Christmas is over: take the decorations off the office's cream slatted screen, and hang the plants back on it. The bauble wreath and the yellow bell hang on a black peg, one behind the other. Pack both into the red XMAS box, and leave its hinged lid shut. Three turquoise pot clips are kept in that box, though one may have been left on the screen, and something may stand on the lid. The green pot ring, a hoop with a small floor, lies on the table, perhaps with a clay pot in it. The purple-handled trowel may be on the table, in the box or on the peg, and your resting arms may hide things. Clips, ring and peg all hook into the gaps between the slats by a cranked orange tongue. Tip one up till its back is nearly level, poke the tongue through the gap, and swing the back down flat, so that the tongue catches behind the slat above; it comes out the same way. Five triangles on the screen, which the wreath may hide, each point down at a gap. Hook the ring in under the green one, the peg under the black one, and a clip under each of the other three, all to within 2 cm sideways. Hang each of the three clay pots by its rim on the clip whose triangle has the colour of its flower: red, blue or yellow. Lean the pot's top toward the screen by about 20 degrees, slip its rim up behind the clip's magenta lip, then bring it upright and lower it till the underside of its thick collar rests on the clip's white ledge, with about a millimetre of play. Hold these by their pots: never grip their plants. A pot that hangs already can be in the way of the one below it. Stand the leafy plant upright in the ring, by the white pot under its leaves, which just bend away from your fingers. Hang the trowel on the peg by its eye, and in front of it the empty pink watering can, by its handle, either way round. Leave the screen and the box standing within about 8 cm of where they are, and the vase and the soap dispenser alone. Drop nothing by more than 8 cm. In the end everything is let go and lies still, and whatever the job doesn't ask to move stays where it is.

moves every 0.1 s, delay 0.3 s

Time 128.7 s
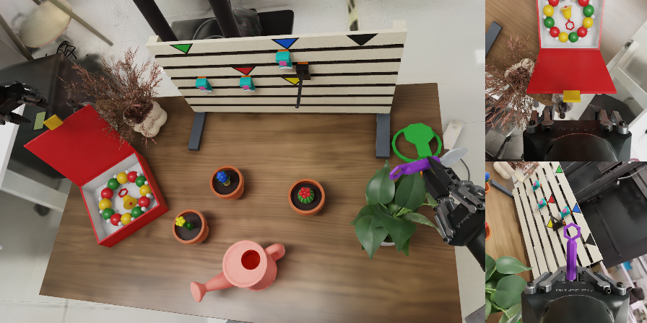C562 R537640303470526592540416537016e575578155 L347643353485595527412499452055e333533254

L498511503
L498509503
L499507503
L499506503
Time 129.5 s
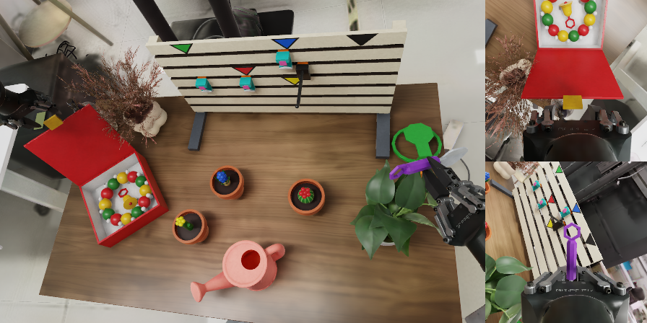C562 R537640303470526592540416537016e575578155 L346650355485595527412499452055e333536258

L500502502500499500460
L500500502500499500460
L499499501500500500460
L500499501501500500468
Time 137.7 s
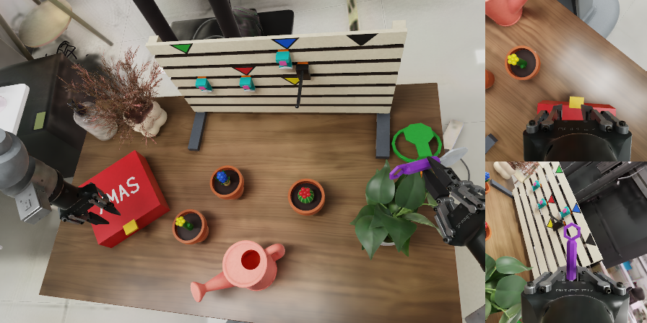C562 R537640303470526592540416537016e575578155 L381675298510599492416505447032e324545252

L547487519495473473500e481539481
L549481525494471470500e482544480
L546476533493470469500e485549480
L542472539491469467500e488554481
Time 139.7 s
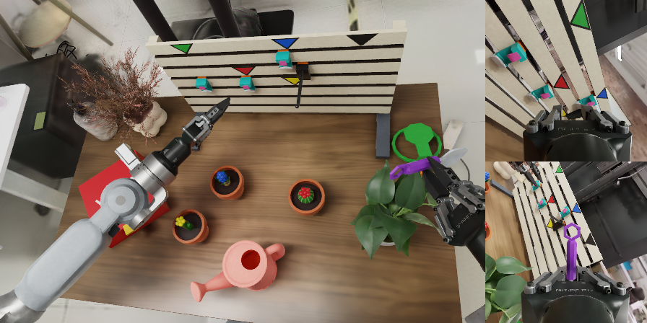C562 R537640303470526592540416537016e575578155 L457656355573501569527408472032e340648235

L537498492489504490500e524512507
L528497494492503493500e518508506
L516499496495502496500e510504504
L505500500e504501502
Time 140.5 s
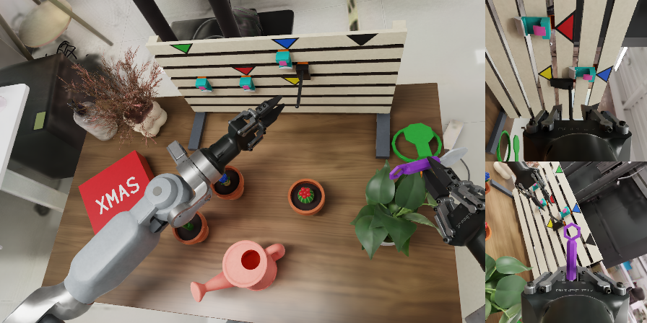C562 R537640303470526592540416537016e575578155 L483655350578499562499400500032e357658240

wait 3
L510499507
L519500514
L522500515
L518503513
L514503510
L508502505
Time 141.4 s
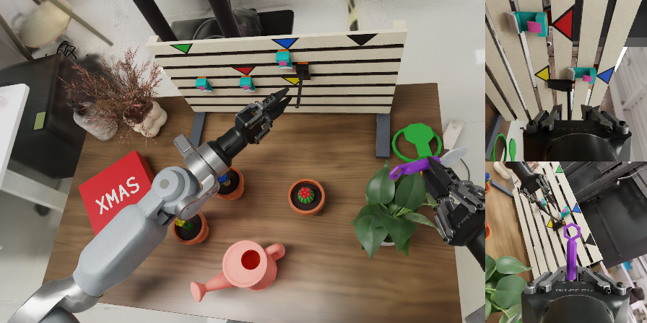C562 R537640303470526592540416537016e575578155 L487655354578499562498400500032e361659243

L506503505
L507502505
L508501505
L507501503
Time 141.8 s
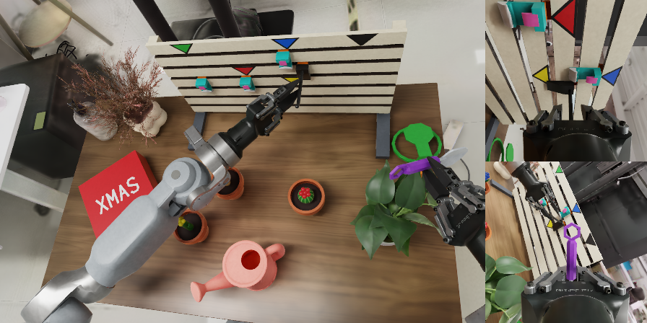C562 R537640303470526592540416537016e575578155 L492655358578499562499400500032e366660247

L506501503
L505502503
L505502503
L505501502
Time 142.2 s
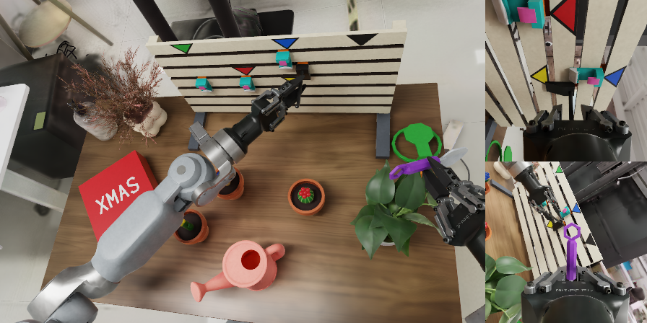C562 R537640303470526592540416537016e575578155 L495655360578499562499400500032e369661249

L503501501
L501501500500500501469
L501501500500500501469
L501500499500500501480
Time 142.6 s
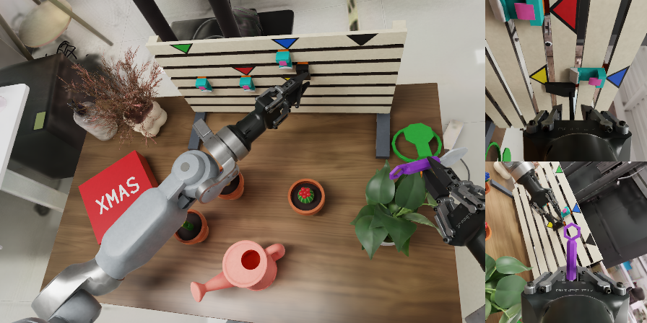C562 R537640303470526592540416537016e575578155 L496655361578499562499400500032e371661250

L501500499500500500495
L501500499500500500495
L500500499500500500495
L500497499495500501495
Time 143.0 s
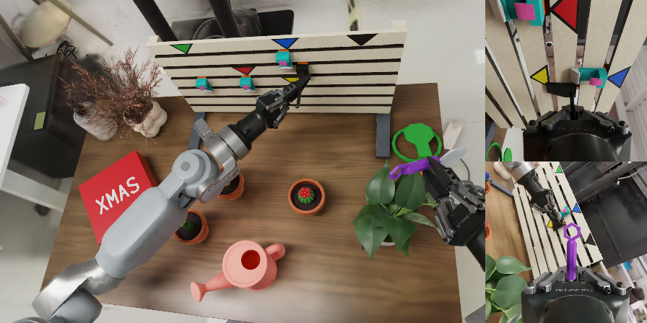C562 R537640303470526592540416537016e575578155 L497656361578500562500400501006e371661251

L500495499490500502495
L500493499488501503495
L500493500488500502495
L499493500487500502495
L500493500487500502495
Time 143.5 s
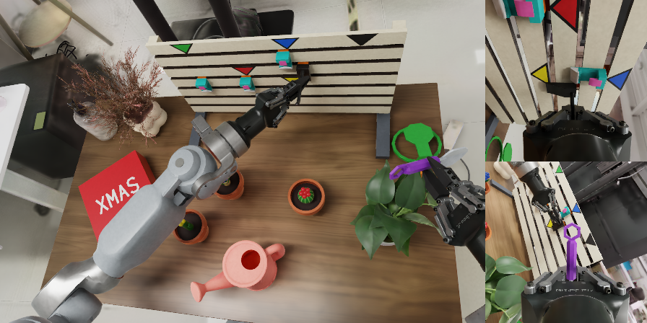C562 R537640303470526592540416537016e575578155 L497655361578508562501401510007e371660252

L500493500487500503495
L500493500486500502495
L500493500486500502495
L500493500486500503495
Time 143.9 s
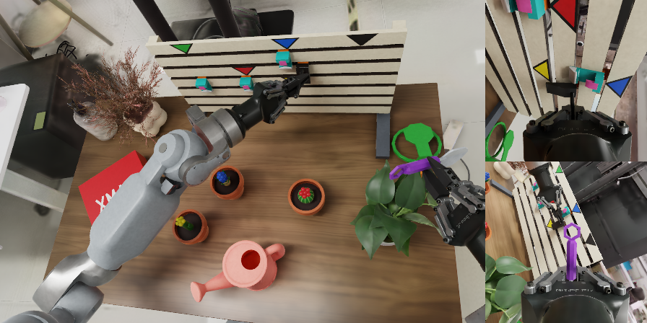C562 R537640303470526592540416537016e575578155 L497653361578522559505405529007e373659256

L500493501485500503495e506488523
L500493502484500503495e507486525
L499494503485500503495
L499493503484500502495
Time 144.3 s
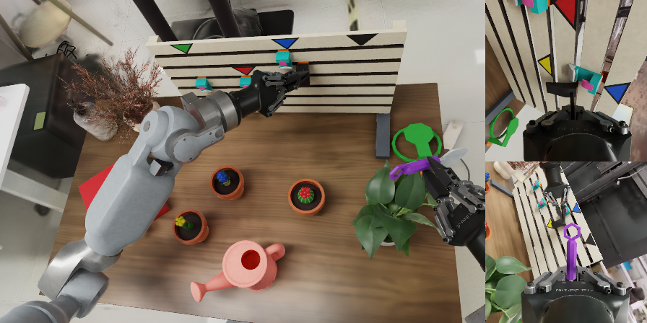C562 R537640303470526592540416537016e575578155 L497651361577537553508413549007e376656262

L499494504484500503495
L500494505484499503495
L500495504491499501495
L499498503
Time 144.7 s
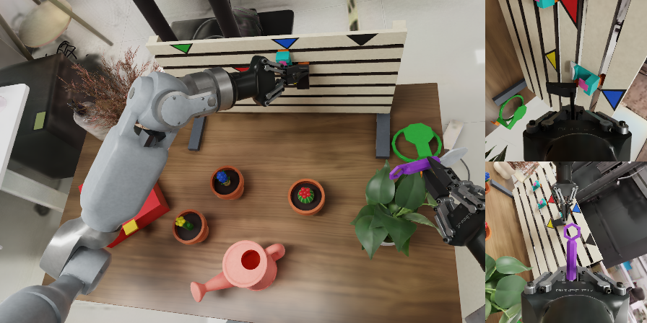C562 R537640303470526592540416537016e575578155 L497649361575551542511428568007e380651272

hold
hold
L499500501495500500495
L499499502491501501495
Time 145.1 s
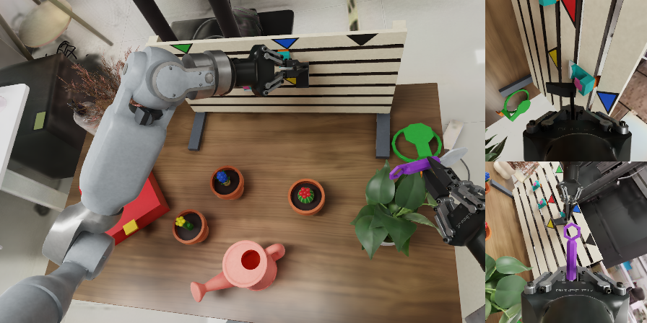C562 R537640303470526592540416537016e575578155 L497648362574557536512436576007e383647278

L499497504489500501495
L499497504489500501495
L500498503489500502495
L500498504489500502495
L500498503490500501495
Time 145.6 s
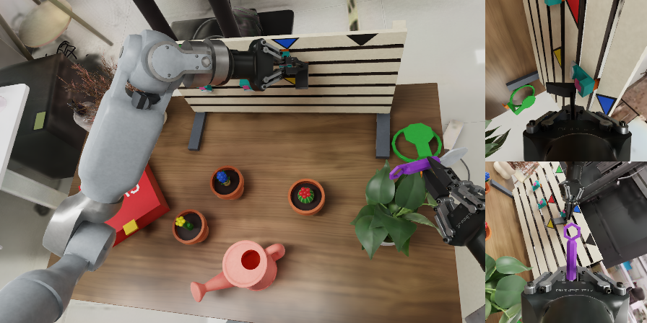C562 R537640303470526592540416537016e575578155 L497647362574561528513446583007e386644281

L499499502491499501495
L499501497495499501495
L499503494
L498504490
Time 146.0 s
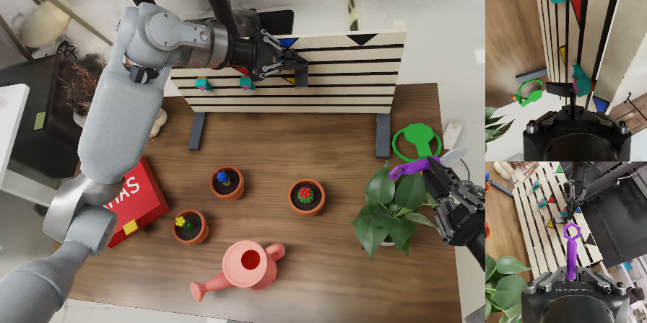C562 R537640303470526592540416537016e575578155 L497647362573566519514459590007e389639286

L497504489
L498502487
L499501485
L511496481
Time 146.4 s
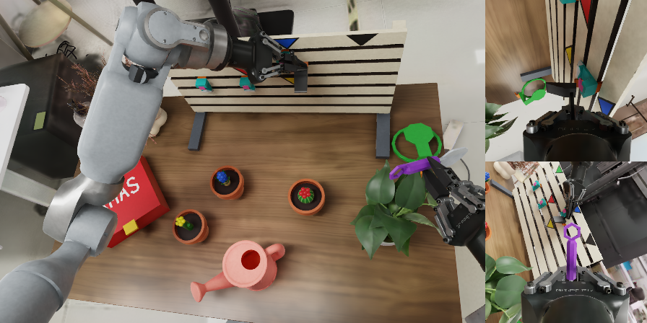C562 R537640303470526592540416537016e575578155 L496647360572567517514462591007e389640286

L523491479500502501495
L527489479
L527487488
L530487493
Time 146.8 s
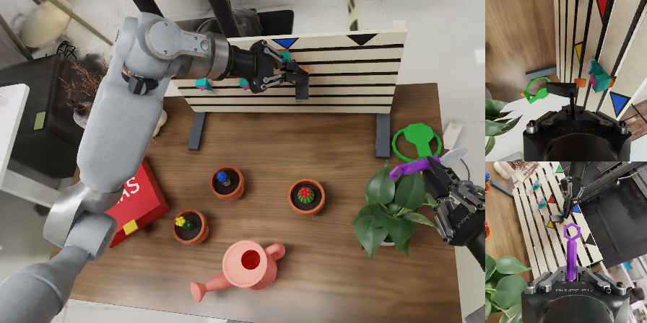C562 R537640303470526592540416537016e575578155 L498647354572567517514462592007e389641285

L531487494
L518493497
L514495501
L515495503
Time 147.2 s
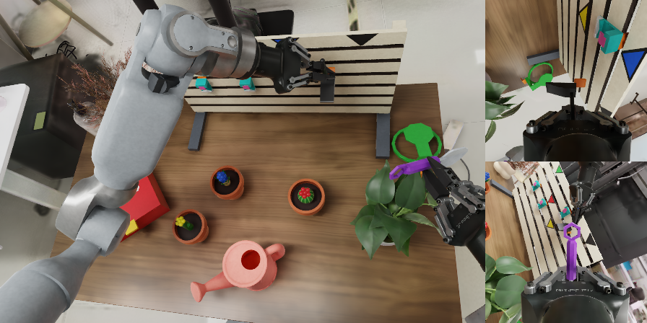C562 R537640303470526592540416537016e575578155 L511642349572567516516462591007e396639287

L516495502501500500495
L512497503
L510497502
L508497501
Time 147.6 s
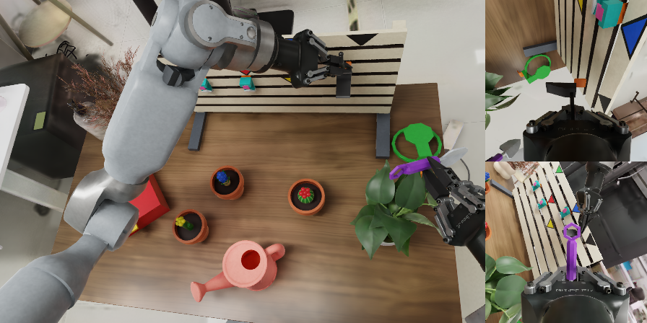C562 R537640303470526592540416537016e575578155 L517639349572567516516462591007e402637289

L506498502
L506498502
L506498501500499499495
L506498501
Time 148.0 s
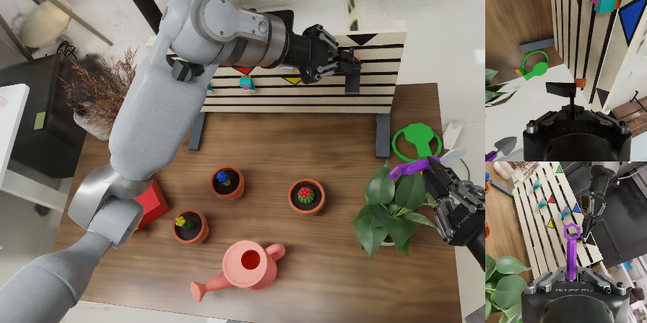C562 R537640303470526592540416537016e575578155 L521638350572567516516461591007e405635290

L505499501e501496503
L503499501e499496503
hold
hold
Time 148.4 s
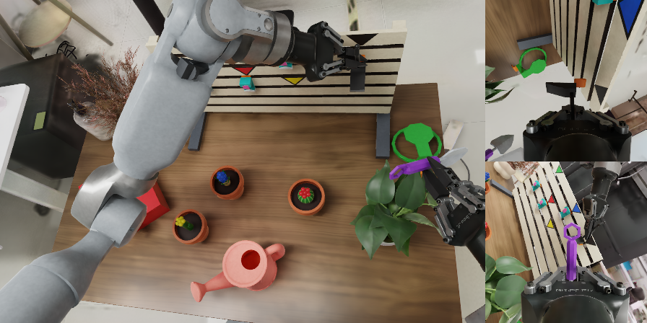C562 R537640303470526592540416537016e575578155 L523638350573567517515461591007e406635290

hold
L501500506
L502499510500501499495
L503498511
L502497512
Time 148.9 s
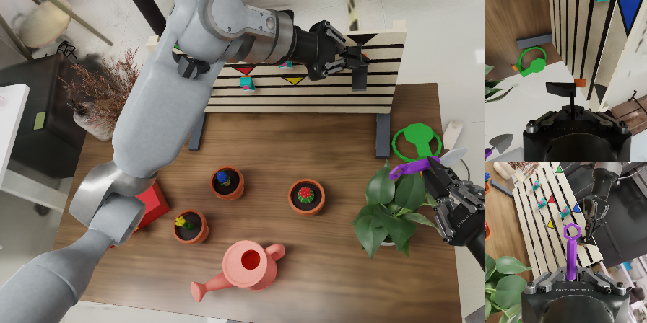C562 R537640303470526592540416537016e575578155 L524637351573567517515461591007e406634291

L503496512
L503495512
L501498508506500498495
L500500504512500497495
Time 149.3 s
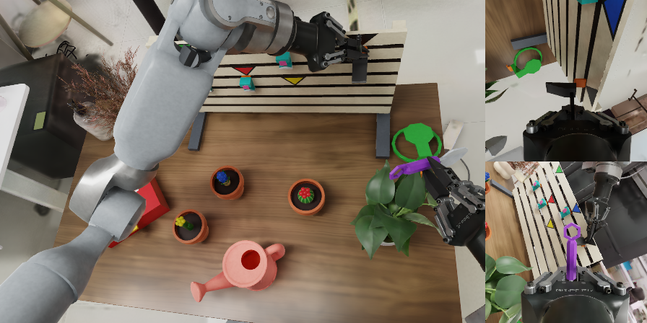C562 R537640303470526592540416537016e575578155 L524637355573566516515461591007e407632292

L500505497514500497495
L501504495516500497495
L500504496517500497495
L499504496517500497495
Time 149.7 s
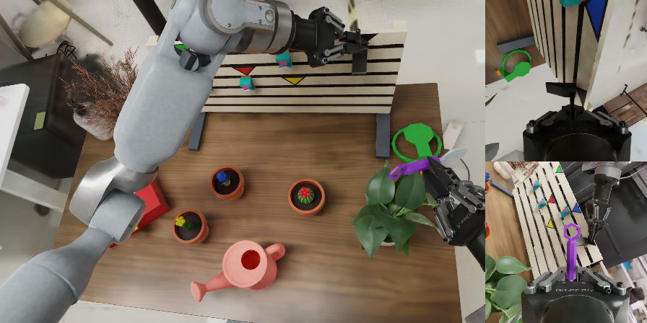C562 R537640303470526592540416537016e575578155 L525636358575562523514451586007e406634290

L499504496516500497495
L499504496516500497495
L500504496516500497495e476510490
L500504496516501497495e474507493
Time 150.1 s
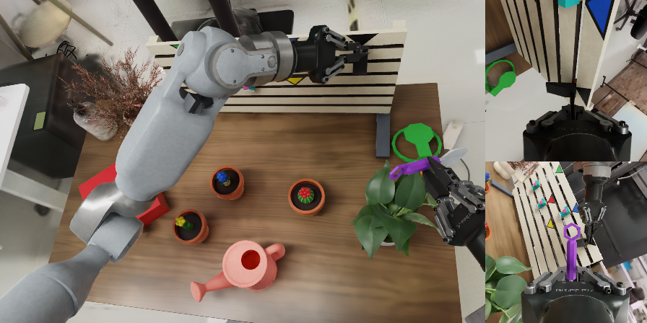C562 R537640303470526592540416537016e575578155 L525638357577552537512432572007e400642284

L500505497517501497495
L501505497517500497495
L501504497516500497495
L501504496516501496495e481503494
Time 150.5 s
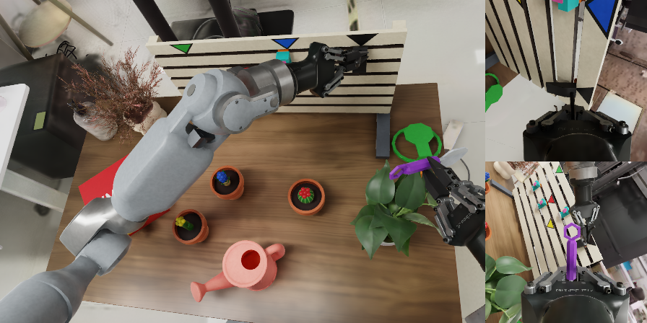C562 R537640303470526592540416537016e575578155 L525640357578539548509416554007e392647279

L501505497515501496495e482500497
L500506498515501498495
L500505498509500499495
L500505499508500498495
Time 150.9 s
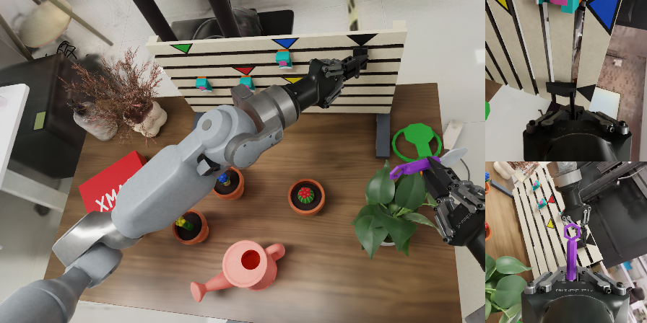C562 R537640303470526592540416537016e575578155 L525641357580523556504405532007e386650275

L501504500510500498495
L500507500509500499495
L499505500504500499495e496498502
L499504500e496497503
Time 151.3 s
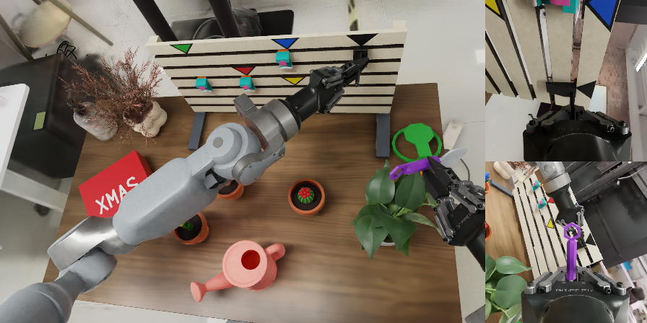C562 R537640303470526592540416537016e575578155 L525642356581511558502401516007e382651273

hold
hold
hold
L500499501500500500520
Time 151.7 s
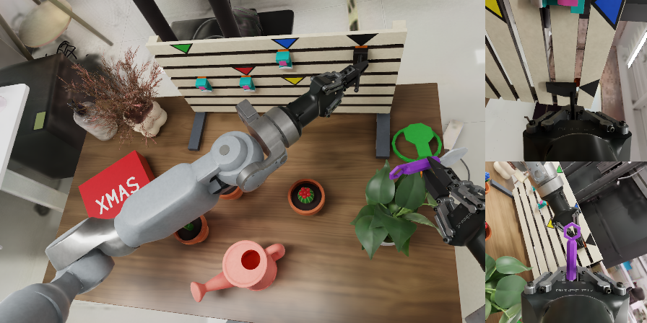C562 R537640303470526592540416537016e575578155 L525644356581507559501401511007e381651273

L500500501500500500520
L500500500500500500517
L500501500500500500505
hold
hold
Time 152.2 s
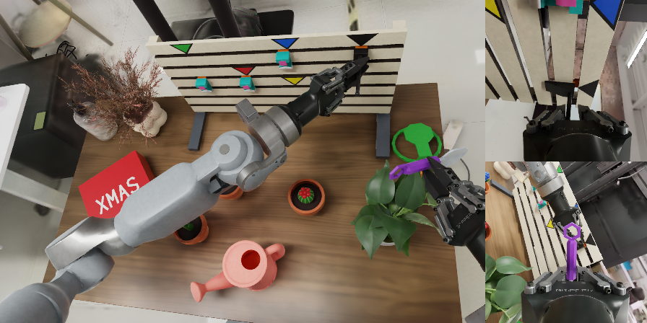C562 R537640303470526592540416537016e575578155 L525644356581507559501401510023e381651273

hold
R498502508500503506490 L488499491
R495504515500506512490 L476498482
R493505515500504511490 L474498481
R493506516500504511490 L475496481501500502500
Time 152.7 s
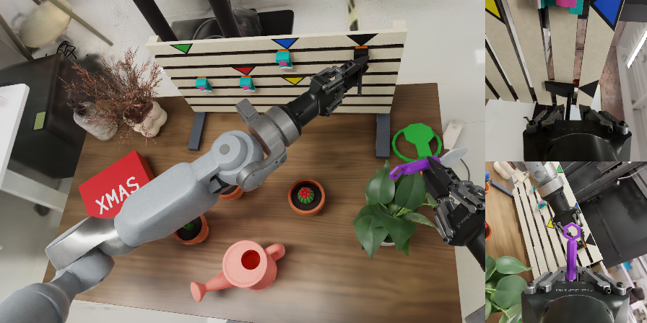C562 R537640303470525592542417536016e576579156 L524644356581507559501401510025e380651272

R495506519500507512490 L471497482503499504500
R493506515500505510490 L475497486503499503500
R491507516500505512490 L478502493506498507500
R492508521500508515490 L476506501509497513500
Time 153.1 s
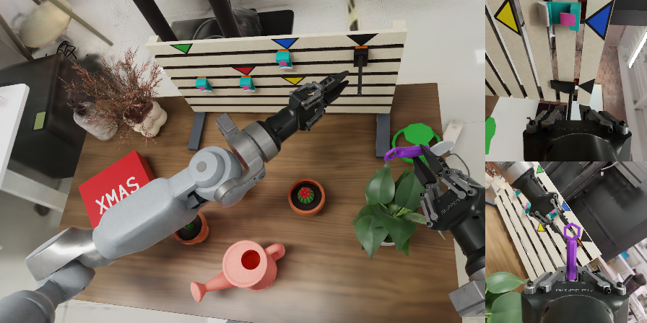C562 R535641310474520594559426532016e582581165 L513644349580508560504400509025e370651268

R487511521499509516490 L472508505510496515506
R486512520499509516490 L472505506511496514506
R484513517499508515490 L472509506511496514506
R483513516499508515490 L471509507511495515500
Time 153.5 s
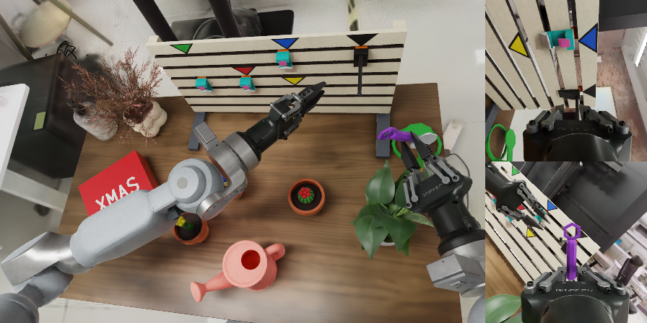C562 R532644318482516597576439524016e588583180 L502646348576513564518402500026e360647267

R482516512498509515490 L470510508510495515500
R482516510497509515490 L471508507510495514500
R481515509497508514490e496518545 L469509508510495515505
R482512509498508513490e494521539 L470509507509495515505
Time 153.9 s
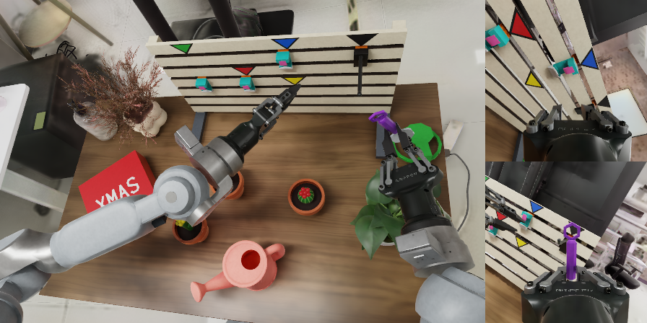C562 R528648325493514599590459512016e592585204 L490650352567519572539409487032e352641268

R486511507498508513490 L469509509510495515506
R487510506498507511490 L469509508510495515500
R489507506498507509490 L467510508509494515500
R490506506498506508490 L469508508509495514500
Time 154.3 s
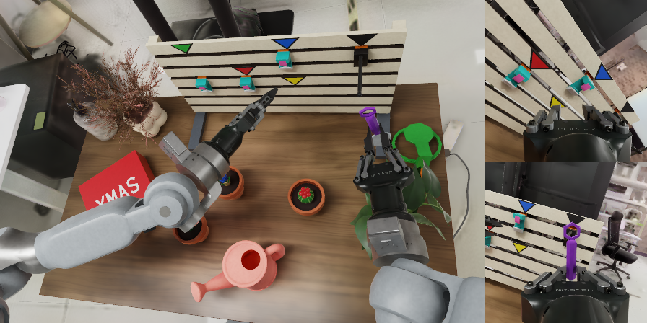C562 R523653328504518598598478500016e591591224 L477654355556522580560423479037e346636268

R492504506499505507490 L469509508509495515500
R494504505499505506490e495515508 L467510508509494515500e492497494
R495503504499504505490e496515503 L468510507509494515505e493498493
R497503503499503504490 L466512507509494516505
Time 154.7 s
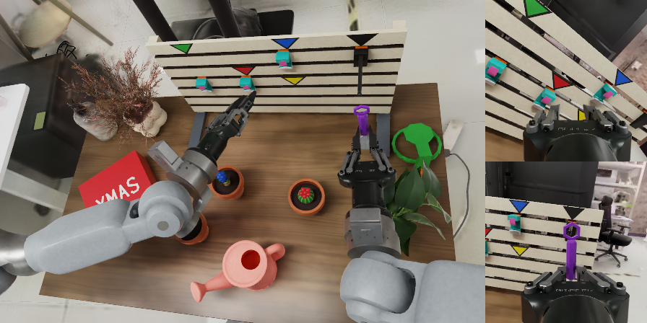C562 R519657331511522597599491491016e588596234 L463658359545521587577441475039e341632267

R498502502500502503490 L467512507509494516500
R498502502500502503490 L469512507508494515500
R499502501 L481509504504497509500
Re500508496 L483507503504497508500
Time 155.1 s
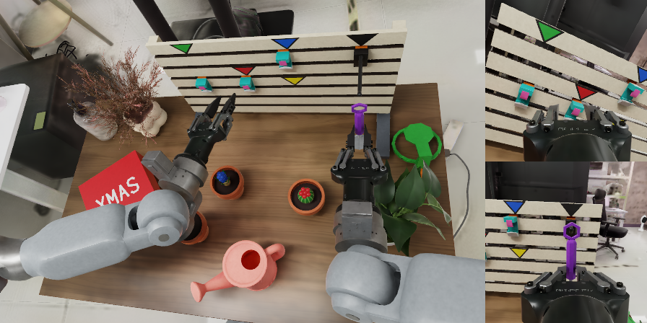C562 R517658332514525596599497486016e586601236 L450660362533517593590464475043e339630265

Re500509494 L481505503505497509500
R501501501 L481509503504497509500
L486506503503497506500
L490505501503498506500
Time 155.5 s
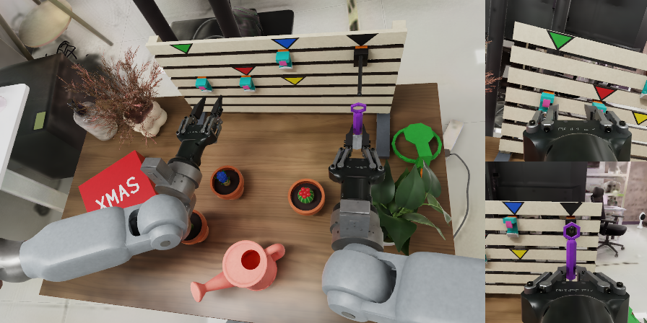C562 R517658332515525596599499484016e585602237 L442662364525513596595479478044e338630265

L491504501503498506500
R499500500500501501490e500509494 L491505501502498505500
Re500509493 L493504501502498504500
L494504500502499504500
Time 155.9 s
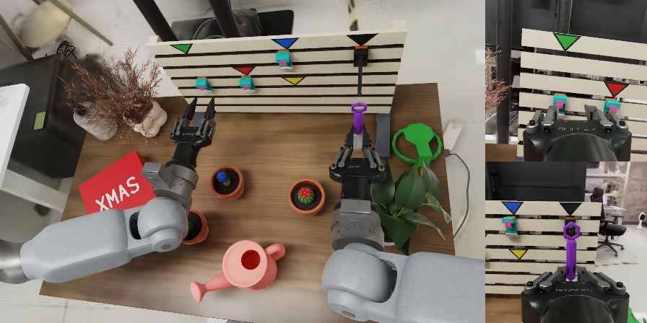C562 R517658332515525596599499484016e585603236 L436664365521510597597490480044e337629264

L494505500502499504500
L492504501502499504500
L493504500501499503500
L496503500
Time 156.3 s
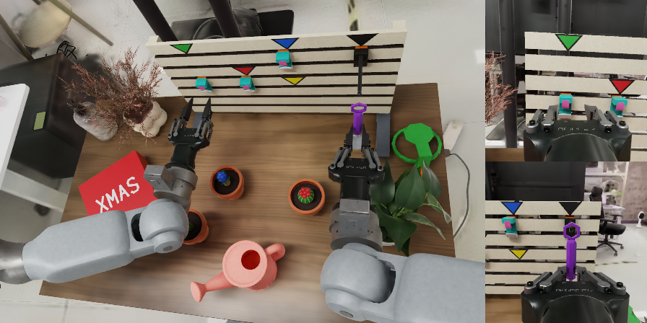C562 R517658332516525595599500484016e585605235 L434665365519508598598496482044e337629264

Re500505495 L498502499
Re500504495 L499502499
hold
hold
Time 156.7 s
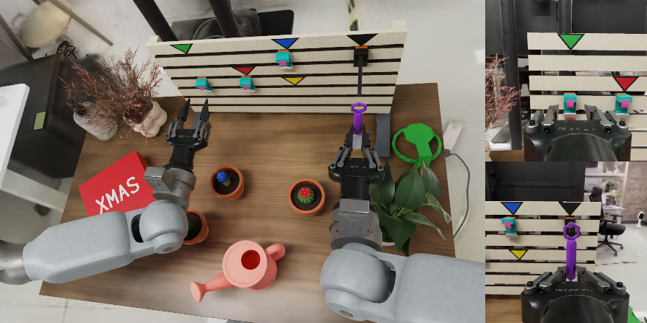C562 R517658332516525596599500484016e585605234 L432665365517507598598499483044e337629264

hold
hold
hold
R500502505
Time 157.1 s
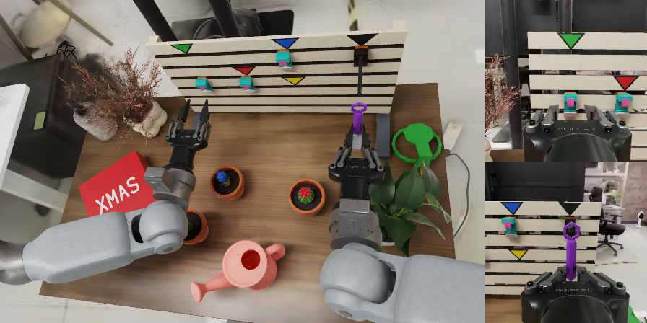C562 R517658332516525595599500483016e585606234 L432666365517507598598500483044e337629264

R501503510
R502502512
R502500513
R502500513e499505499
R502501514e499507498
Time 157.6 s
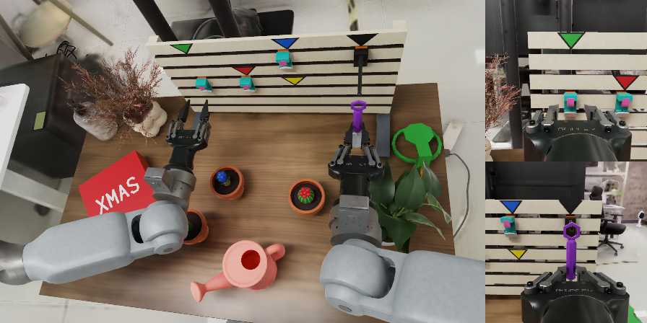C562 R517659334516525595599500483016e585607234 L432666365517507598599500483044e337629264

R503504512
R502505511
R502506513
R503505515
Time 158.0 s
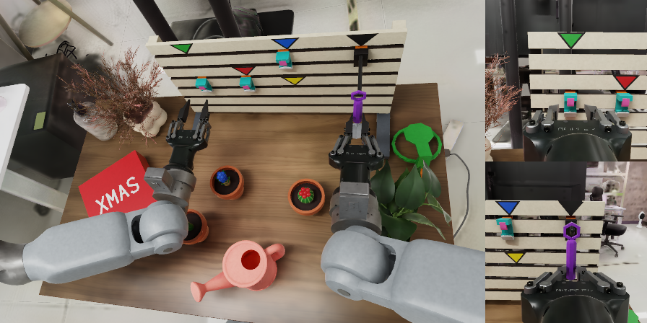C562 R518660340516525596599500484016e585608235 L432666365517507598599500483044e337629264

R504501518
R504499520e498505502
R504498521e497506502
R504500519
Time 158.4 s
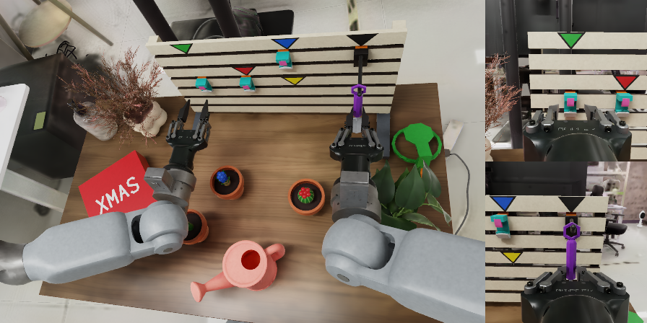C562 R519662345516526595599500484016e583609237 L432666365517507598599500483044e337629264

R504500519
R503499518
R503498513
R502498511
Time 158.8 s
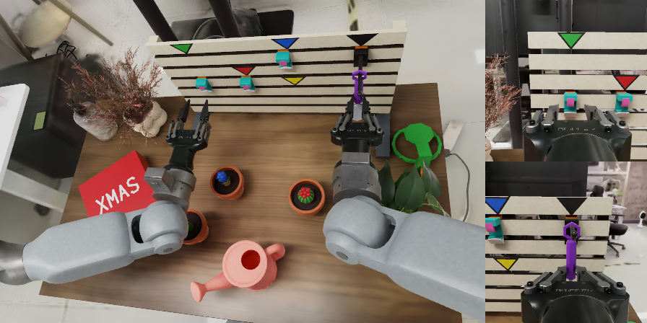C562 R520662352516525595599500484016e582611238 L432666365517507598599500483044e337629264

R502499510
R501499509
R501499507
R501499507
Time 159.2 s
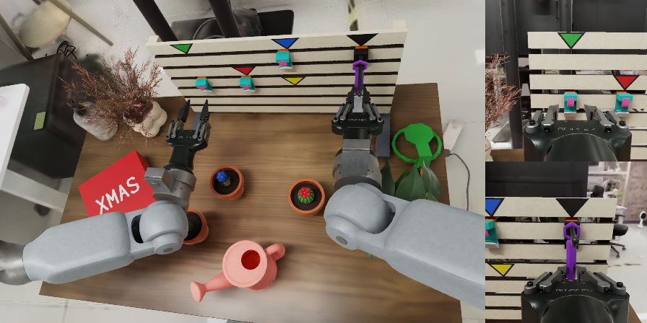C562 R521662357516525595599500484016e582611240 L432666365517507598599500483044e337629264

R501499506
R500501504e499505498
R499503502e499506497
R499504500
